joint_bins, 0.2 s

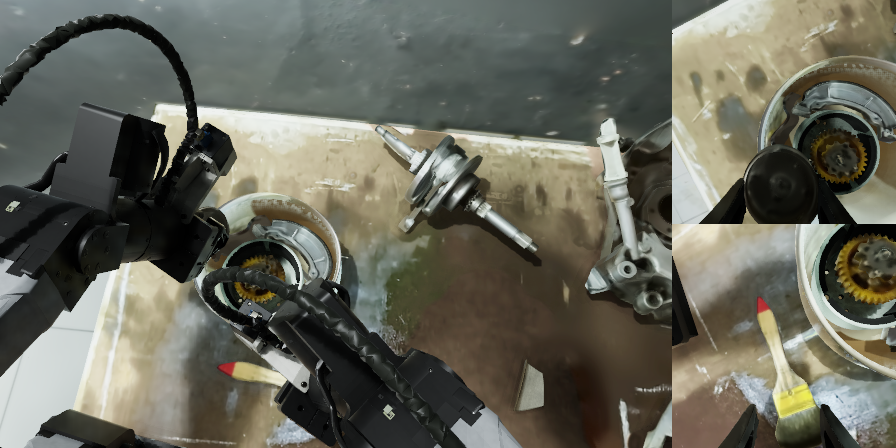R joints 57 79 48 -35 -10 -10, 140 42 94, 6 42 -90, 94 -33 -9, 45. L joints -3 68 49 -47 8 15, 267 191 133, 40 -16 -90, -36 -93 1, 49. Camera 93 -5 700, 35 8 -93, 22 -97 0

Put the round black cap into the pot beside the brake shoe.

124 126 112 146 119 111 121 104 139 133 135 118 111 15
